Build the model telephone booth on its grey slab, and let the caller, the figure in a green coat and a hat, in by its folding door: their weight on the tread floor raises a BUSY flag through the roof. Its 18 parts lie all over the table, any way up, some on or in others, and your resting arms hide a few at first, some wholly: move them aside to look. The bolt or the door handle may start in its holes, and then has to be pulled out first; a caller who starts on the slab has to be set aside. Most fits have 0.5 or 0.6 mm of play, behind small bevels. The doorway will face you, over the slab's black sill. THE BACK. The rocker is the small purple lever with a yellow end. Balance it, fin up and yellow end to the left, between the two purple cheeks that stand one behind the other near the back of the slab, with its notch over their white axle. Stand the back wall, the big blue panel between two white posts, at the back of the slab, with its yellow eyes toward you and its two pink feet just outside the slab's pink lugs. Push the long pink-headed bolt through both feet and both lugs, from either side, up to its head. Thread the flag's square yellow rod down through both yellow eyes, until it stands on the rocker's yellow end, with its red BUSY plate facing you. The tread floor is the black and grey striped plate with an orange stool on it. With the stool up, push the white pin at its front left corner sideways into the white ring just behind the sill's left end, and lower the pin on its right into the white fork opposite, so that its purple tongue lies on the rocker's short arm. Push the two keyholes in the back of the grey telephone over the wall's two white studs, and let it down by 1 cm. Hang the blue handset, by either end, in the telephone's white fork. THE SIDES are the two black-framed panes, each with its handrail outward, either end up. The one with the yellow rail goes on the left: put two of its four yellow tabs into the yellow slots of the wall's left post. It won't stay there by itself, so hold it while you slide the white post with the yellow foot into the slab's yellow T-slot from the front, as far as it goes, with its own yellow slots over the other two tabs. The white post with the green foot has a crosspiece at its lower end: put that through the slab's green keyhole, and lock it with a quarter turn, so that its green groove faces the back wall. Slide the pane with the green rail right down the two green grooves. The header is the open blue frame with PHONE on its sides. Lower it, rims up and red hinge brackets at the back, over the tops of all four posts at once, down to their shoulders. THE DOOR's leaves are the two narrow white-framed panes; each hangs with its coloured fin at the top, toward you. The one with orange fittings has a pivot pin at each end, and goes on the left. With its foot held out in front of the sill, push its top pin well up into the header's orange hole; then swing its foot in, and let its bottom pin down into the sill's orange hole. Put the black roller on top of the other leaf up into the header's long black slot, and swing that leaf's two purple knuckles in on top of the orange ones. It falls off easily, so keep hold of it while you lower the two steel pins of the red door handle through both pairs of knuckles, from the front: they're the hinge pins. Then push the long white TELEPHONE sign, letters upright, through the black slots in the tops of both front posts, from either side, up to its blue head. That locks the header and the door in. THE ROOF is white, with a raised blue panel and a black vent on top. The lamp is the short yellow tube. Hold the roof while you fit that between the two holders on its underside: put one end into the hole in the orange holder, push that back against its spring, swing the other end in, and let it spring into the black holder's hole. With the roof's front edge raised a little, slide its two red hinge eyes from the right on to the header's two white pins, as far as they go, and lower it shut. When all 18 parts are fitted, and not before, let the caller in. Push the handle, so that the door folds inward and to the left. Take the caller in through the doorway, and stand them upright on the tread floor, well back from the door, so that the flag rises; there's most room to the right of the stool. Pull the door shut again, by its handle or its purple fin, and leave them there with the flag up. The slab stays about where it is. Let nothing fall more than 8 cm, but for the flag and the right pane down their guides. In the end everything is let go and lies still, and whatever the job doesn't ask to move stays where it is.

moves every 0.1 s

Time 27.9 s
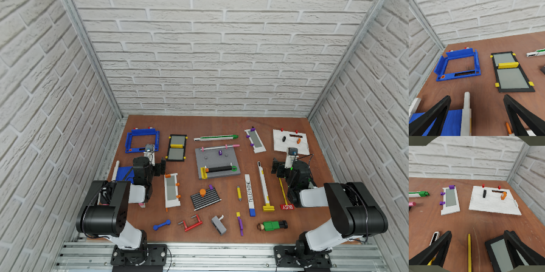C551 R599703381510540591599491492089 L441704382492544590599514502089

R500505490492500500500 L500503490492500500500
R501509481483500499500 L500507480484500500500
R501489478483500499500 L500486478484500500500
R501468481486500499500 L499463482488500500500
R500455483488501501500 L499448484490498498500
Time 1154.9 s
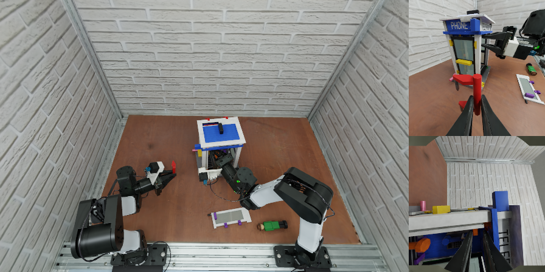C551 R511672374443487581508401490017 L473690354585513551551500414011

R497505504
R498505503
R499505502
R500505501
R500505500
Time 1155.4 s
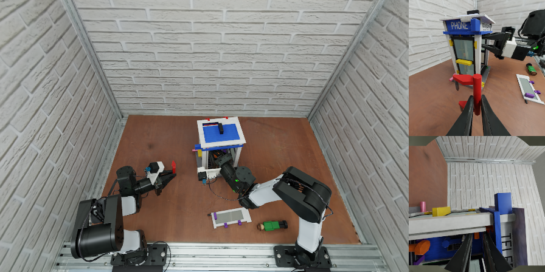C551 R510673375443488581507401490017 L473689354585513551551500414011

R500504500
R500502500
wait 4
R500500501
R500500502
R499500502
R499500503
R499500504
R499500504
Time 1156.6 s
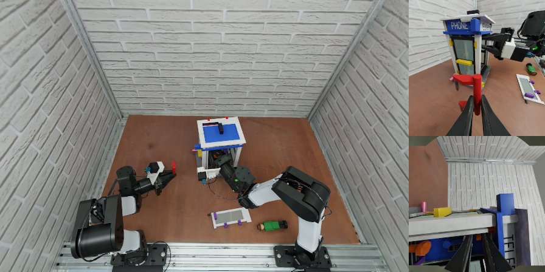C551 R510673375443488581507401490017 L473690354585513551551500414011

R499500504
R499500504
R499501504
R499501503
R500502502
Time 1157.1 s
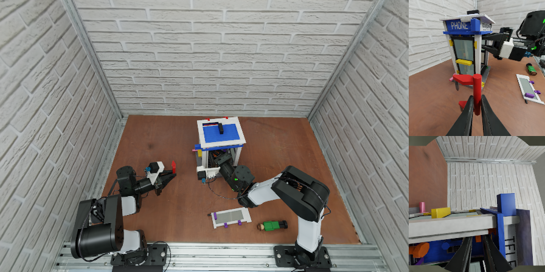C551 R509673376443488581507401490017 L473690354585513551551500414011

R500501502
R500501502
hold
hold
hold
hold
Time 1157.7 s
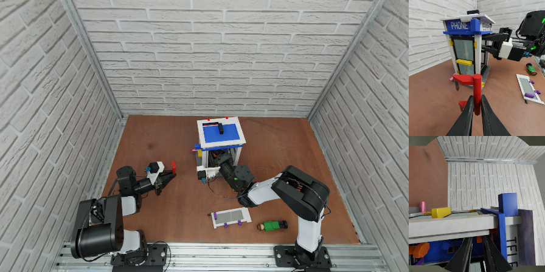C551 R509673377443488581507401491017 L473690354585513551551500414011

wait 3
R500499500500500500495
R500499500500500500495
R500499500500500500495
hold
hold
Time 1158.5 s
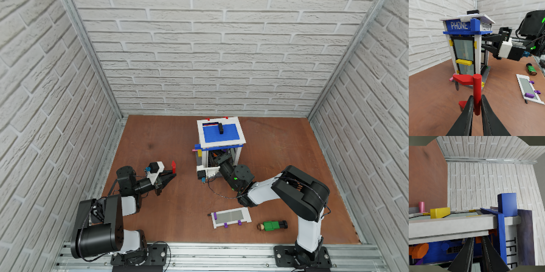C551 R509673377443488581507401490011 L473690354585513551551500414011

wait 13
R501501499499502500500
R501501498499503500500
R502501498499504499500
R504502499499506499500
R504502498498507499500
R504502498498507499500
R504502498498507499500
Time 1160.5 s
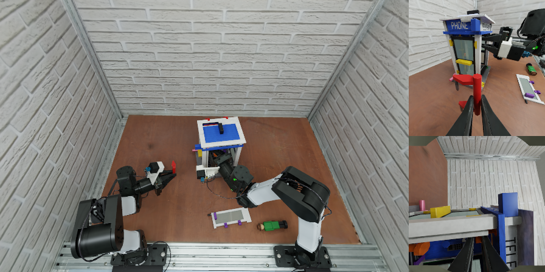C551 R510673377447489584506401491011 L473690354585513551551500414011

R504502498498507499500
R504502498498508499500
R504502497498508499500
R504502497498508498500
R504502498498507498500
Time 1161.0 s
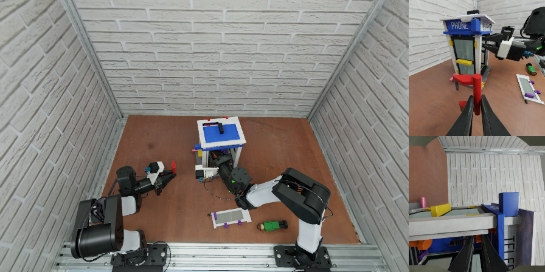C551 R510673376452490587506400492011 L473690354585513551551500414011

R503502498499507498500
R503502498499507498500
R503502498499508498500
R503502498498508498500
R503502498498508498500
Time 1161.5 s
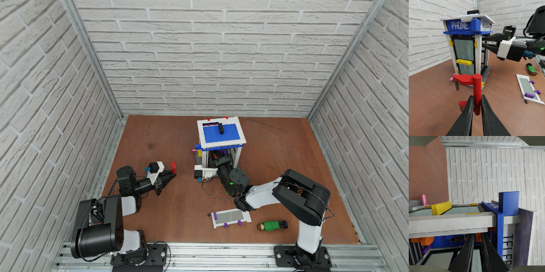C551 R511673375457492590505400493011 L473690354585513551551500414011

R503502498498508498500
R503502498498508498500
R502502498498508498500
R502502498498508498500
R502501498498508498500
